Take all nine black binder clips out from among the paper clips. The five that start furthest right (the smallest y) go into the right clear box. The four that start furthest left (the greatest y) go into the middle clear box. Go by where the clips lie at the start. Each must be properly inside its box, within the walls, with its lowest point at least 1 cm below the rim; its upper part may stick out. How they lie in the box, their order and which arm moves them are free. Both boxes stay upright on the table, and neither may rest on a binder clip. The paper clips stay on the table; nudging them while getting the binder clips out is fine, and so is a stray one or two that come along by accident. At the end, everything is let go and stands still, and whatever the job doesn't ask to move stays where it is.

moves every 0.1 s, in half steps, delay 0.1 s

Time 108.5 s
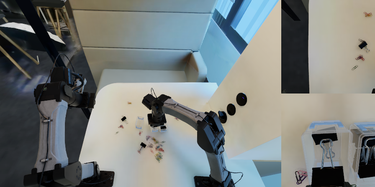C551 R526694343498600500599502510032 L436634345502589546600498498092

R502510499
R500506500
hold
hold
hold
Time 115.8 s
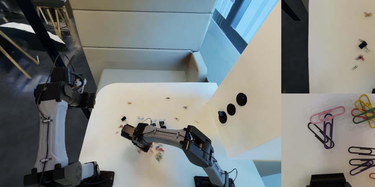C551 R508708317509599514584501446032 L436634345502589546600498498092

R500500500500500500495
R500500500500500500505
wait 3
R492472506
R482446513
R483422524507492500500
R488410535516482501500
R511410546523474498500
R522402555529466496500
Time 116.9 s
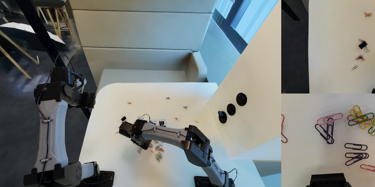C551 R508701319514598517588496452032 L436634345502589546600498498092

R532392568533462498500
R541388574536460499500
R550402577537460496500
R553418578536460492500
R542438556526470491500
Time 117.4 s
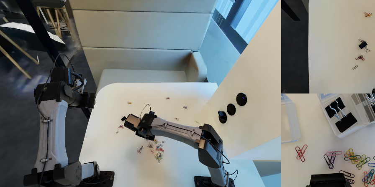C551 R515687332509592538596501474032 L436634345502589546600498498092

R544446555526470491500
R542450559527468496500
R542452549522474497500
R539462544522476497500
R528476536522476499500
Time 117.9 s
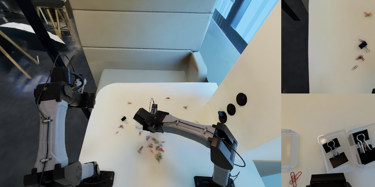C551 R521684342504586551600501491032 L436634345502589546600498498092

R529486531518478497500
R529486526515482497500
R520478520513486498500
R514478512513488501500
R509478509514488502500
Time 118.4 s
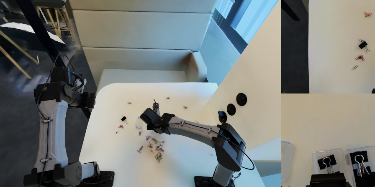C551 R525687346499582557600499503032 L436634345502589546600498498092

R509480509515490504500
R509482509514490502500
R509482509512490503500
R507478507511494505500
R507472507508496504500
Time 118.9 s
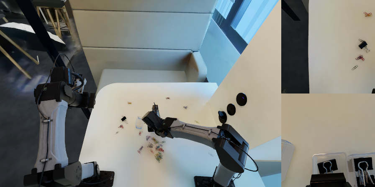C551 R525691347495579561599498510032 L436634345502589546600498498092

R505466507508500504500
R503464508507500507500
R503464508507502507500
R502464506507502507500
R502470506506502508500
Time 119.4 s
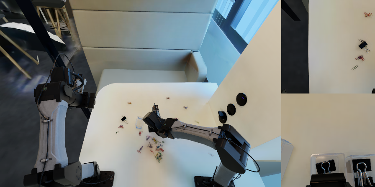C551 R526689347494578562599499511032 L436634345502589546600498498092

R502482503
R502496503
hold
R500504500
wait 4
R499504498
R499504498
hold
hold
hold
R502516499
R503528500
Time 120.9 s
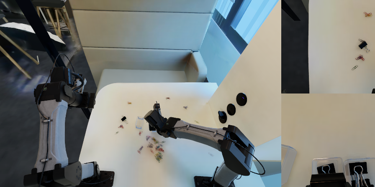C551 R526687348492576564599502510032 L436634345502589546600498498092

R504528499
R504528502
R501530504
R499534506497498495500
R500536503495498493500
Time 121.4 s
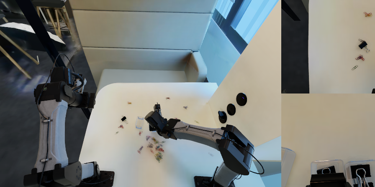C551 R526690349492575565599503510032 L436634345502589546600498498092

R498530501495498493500
R498528504497498495500
R496528505
R498524504
R500522500495498496500
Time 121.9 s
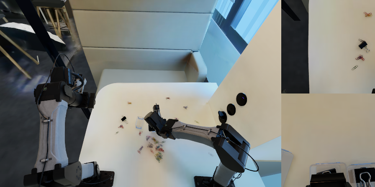C551 R526693350492576565599502510032 L436634345502589546600498498092

R502518499
R500516500
R499516498
R498516497
R498512497
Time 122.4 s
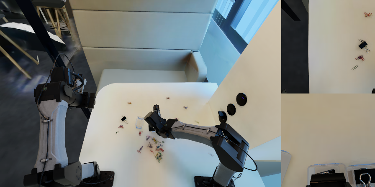C551 R526694350493576564599501510032 L436634345502589546600498498092

R499506498
hold
R500500500500500500514
R500500500500500500513
R500500500500500500508
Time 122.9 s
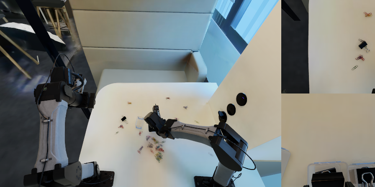C551 R526695350492577563599501511044 L436634345502589546600498498092

hold
hold
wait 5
R489474508
R477448516
R446434524501490502500
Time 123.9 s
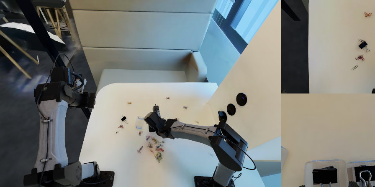C551 R526694349495579561599497511044 L436634345502589546600498498092

R422430529502482506500
R409452521498476504509
R403470512495472503509
R416480506495476503500
R410484501495474503500
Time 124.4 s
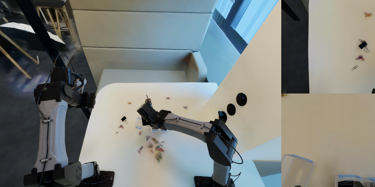C551 R513687356488580558598499521053 L436634345502589546600498498092

R402484504497474502500
R411484502497476502500
R410490501497476502500
R405492504497474502500
R412490504497476502500
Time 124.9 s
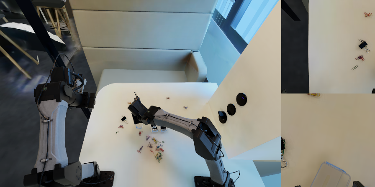C551 R498688358482583553594499534053 L436634345502589546600498498092

R411500499497476502500
R410504501497474502500
R416504499497476502500
R429512494496476501500
R441514493497478502500
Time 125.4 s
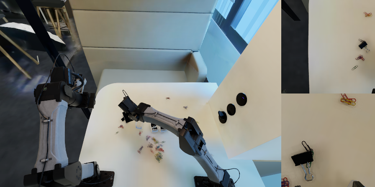C551 R484692361477585547589499546053 L436634345502589546600498498092

R448512493498480504500
R454510491498482501500
R461504491498484501500
R466502490500484503500
R472502488500484503500
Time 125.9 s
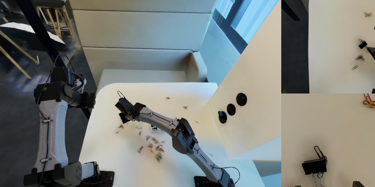C551 R479697362474587543585499553053 L436634345502589546600498498092

R475502489500484503500
R476504490498484504500
R477508492498484504500
R480506492500488503500
R481504491500490503500
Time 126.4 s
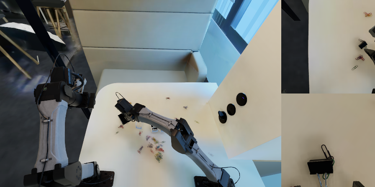C551 R478699361472587540581499559053 L436634345502589546600498498092

R484500492500494503500
R485500493
R485500493
R487500495
R488496497
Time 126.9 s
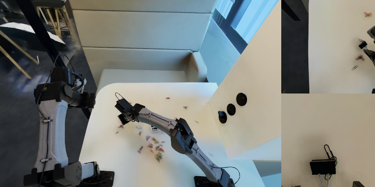C551 R477700360471587539579499561053 L436634345502589546600498498092

R490492500
R491488501
R494490502
R497494500
hold
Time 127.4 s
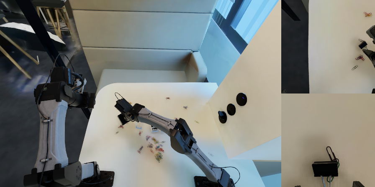C551 R476699361469587539579500561053 L436634345502589546600498498092

hold
hold
R497510500
R492522503500496500500
R494522502
R499522498
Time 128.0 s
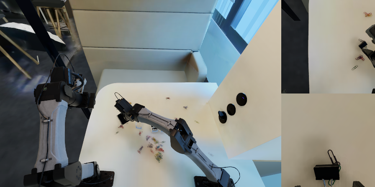C551 R475700361468586539578501562053 L436634345502589546600498498092

R502514499
R500506500
R502506499
R502506499
R502506499
R501514502
R498520504
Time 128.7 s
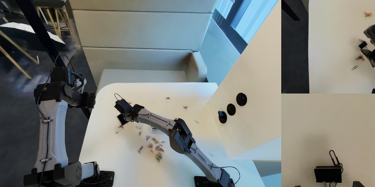C551 R475702361468586539578500563053 L436634345502589546600498498092

R496524505
R496520505
R494512509
R493506510
R493506510
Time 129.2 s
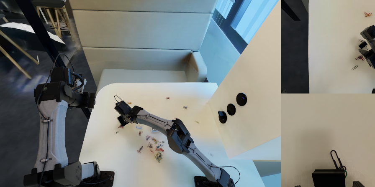C551 R474707361469587538578500563053 L436634345502589546600498498092

R496504508
R497500507
R497494507
R497492507
R497494507
R496494505
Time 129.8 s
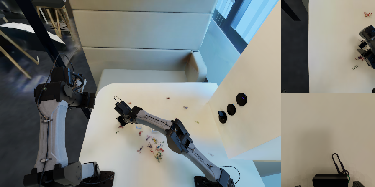C551 R474708362469587538578500563053 L436634345502589546600498498092

R498496504
hold
hold
hold
R500500500500500500473
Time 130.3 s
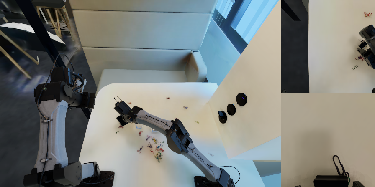C551 R474707362469587538578500563053 L436634345502589546600498498092

R500500500500500500473
R500500500500500500488
R500500500500500500494
R500500500500500500494
R500500500500500500494
R500500500500500500504
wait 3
R493472505501500502506
R488446511503500505500
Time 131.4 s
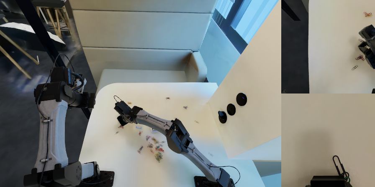C551 R473707362468587538578500563033 L436634345502589546600498498092

R503428505503510505500
R525424497504518502500
R560424484503524500500
R586398483508530504500
R592384484513532508500
